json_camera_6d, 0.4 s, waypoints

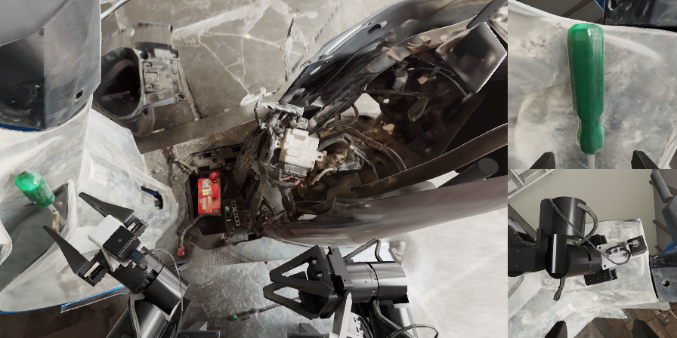R 31 166 422, -98 -4 -21, 16 -74 -65, 47. L -255 64 412, -71 -68 -19, 51 -68 52, 56. Camera 1357, 0 -33 -94
{"right": {"position": [0.031, 0.166, 0.422], "rotation": [0.129, 0.669, -0.732, 0.164, -0.743, -0.649], "gripper": 0.047}, "left": {"position": [-0.255, 0.064, 0.412], "rotation": [0.486, -0.271, -0.831, 0.512, -0.683, 0.522], "gripper": 0.056}}

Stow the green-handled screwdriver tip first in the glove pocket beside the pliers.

{"right": {"position": [0.031, 0.166, 0.422], "rotation": [0.129, 0.668, -0.733, 0.163, -0.743, -0.648], "gripper": 0.048}, "left": {"position": [-0.238, 0.091, 0.417], "rotation": [0.463, -0.305, -0.832, 0.495, -0.690, 0.529], "gripper": 0.057}}
